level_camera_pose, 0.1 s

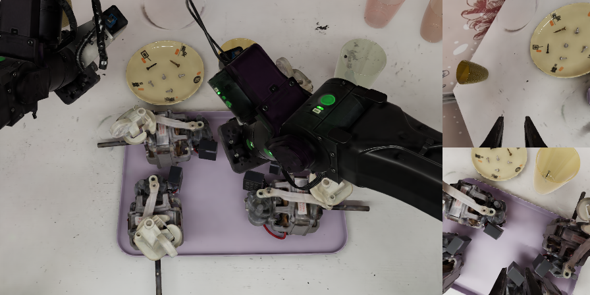R 39 570 299, -20 87 45, 91 -1 42, 17. L -226 581 445, 3 72 69, 61 54 -59, 21. Camera 728, 0 90 44, 100 0 0
R510643325480587545591499542017 L443645361503572569561554441021

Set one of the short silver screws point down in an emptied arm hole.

R513643317477584550591500542017 L447647362504578563550553431020
